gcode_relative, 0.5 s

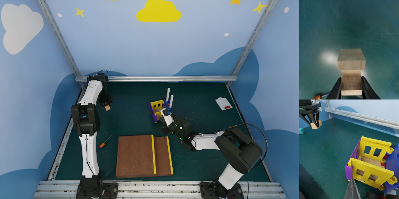R 352 -20 115, 72 60 -34, 64 -77 0, 0. L 462 322 85, 1 1 -100, 54 -84 0, 28. Camera -126 36 892, 63 1 -78, 0 -100 -1

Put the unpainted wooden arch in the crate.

T2 G91 G1 X-3.1 Y-25.4 Z6.4 A-0.3 B-0.1 C-20.2 S0.0
